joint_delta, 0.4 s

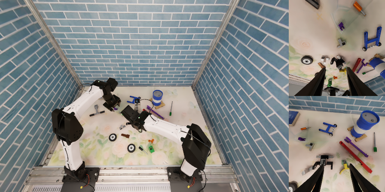R joints 54 99 75 -36 37 40, 328 -32 151, 71 -3 -71, 3 -100 7, 61. L joints -21 117 110 -77 6 -73, 381 138 142, 6 -14 -99, 78 -61 14, 49. Camera -53 -58 801, 64 -1 -77, -1 -100 1

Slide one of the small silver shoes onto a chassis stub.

R557564425681590536491 L535594534524549395491
